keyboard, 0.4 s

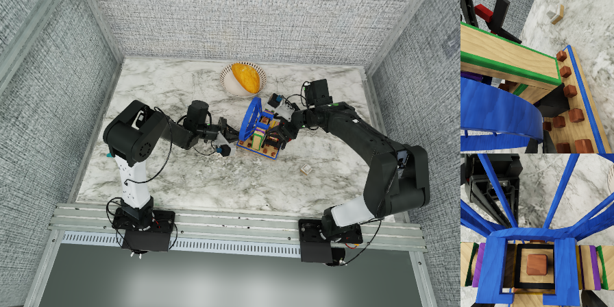R 146 714 479, -66 69 29, 39 -2 92, 70. L 40 785 476, 95 30 3, -26 86 -43, 4. Camera 865, 0 89 46, 100 0 0

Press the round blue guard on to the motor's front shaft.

L> d1 w2 x4
